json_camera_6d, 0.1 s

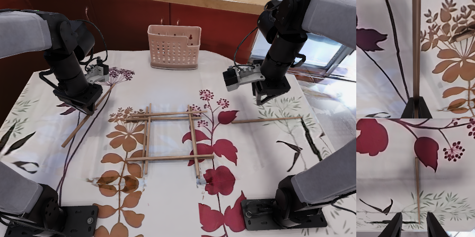R 224 -61 551, -2 56 83, -4 -83 56, 32. L -253 -22 562, -3 59 80, 94 29 -19, 6. Camera 545, 2 -58 -82
{"right": {"position": [0.224, -0.061, 0.551], "rotation": [-0.999, 0.024, -0.034, -0.039, -0.830, 0.557], "gripper": 0.032}, "left": {"position": [-0.253, -0.022, 0.562], "rotation": [0.344, -0.750, 0.565, 0.939, 0.291, -0.185], "gripper": 0.006}}

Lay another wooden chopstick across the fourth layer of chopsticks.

{"right": {"position": [0.251, -0.064, 0.561], "rotation": [-0.995, 0.070, -0.069, -0.097, -0.812, 0.576], "gripper": 0.033}, "left": {"position": [-0.235, -0.022, 0.544], "rotation": [0.195, -0.797, 0.572, 0.981, 0.173, -0.093], "gripper": 0.000}}
